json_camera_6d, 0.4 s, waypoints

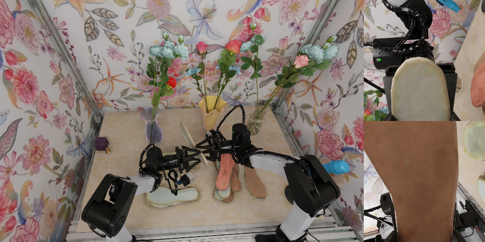R 74 126 785, -99 13 5, 14 80 59, 50. L 68 148 759, 98 -17 8, 8 78 62, 49. Camera 883, -2 -65 -76
{"right": {"position": [0.074, 0.126, 0.785], "rotation": [-0.033, -0.590, 0.806, 0.137, 0.797, 0.589], "gripper": 0.050}, "left": {"position": [0.068, 0.148, 0.759], "rotation": [0.171, 0.605, -0.778, 0.084, 0.777, 0.623], "gripper": 0.049}}

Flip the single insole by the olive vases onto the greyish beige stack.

{"right": {"position": [0.081, 0.125, 0.785], "rotation": [-0.031, -0.591, 0.806, 0.136, 0.797, 0.589], "gripper": 0.075}, "left": {"position": [0.065, 0.148, 0.757], "rotation": [0.171, 0.602, -0.780, 0.085, 0.779, 0.621], "gripper": 0.034}}
